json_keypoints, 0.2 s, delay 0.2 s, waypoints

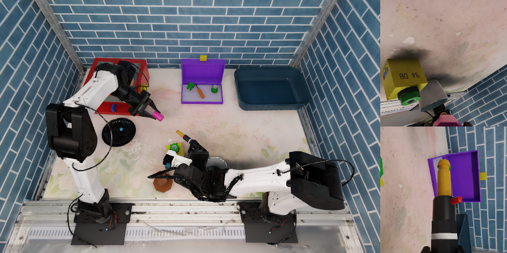R 217 -31 140, 95 11 -28, 30 -14 95, 20. L 344 120 155, -14 -67 -73, 69 -59 41, 25. Camera -118 -8 833, 51 -1 -86, -1 -100 1
{"right": {"points": [102.2, -44.2, 173.7, 210.6, -27.8, 121.1, 222.4, -33.2, 158.7]}, "left": {"points": [361.2, 200.5, 242.7, 360.3, 107.0, 164.1, 328.7, 133.9, 145.6]}}

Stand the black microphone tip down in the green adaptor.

{"right": {"points": [100.3, -49.1, 178.3, 212.9, -35.3, 138.0, 218.3, -38.8, 156.9]}, "left": {"points": [361.2, 202.0, 239.2, 350.0, 116.6, 155.0, 336.2, 128.6, 147.0]}}
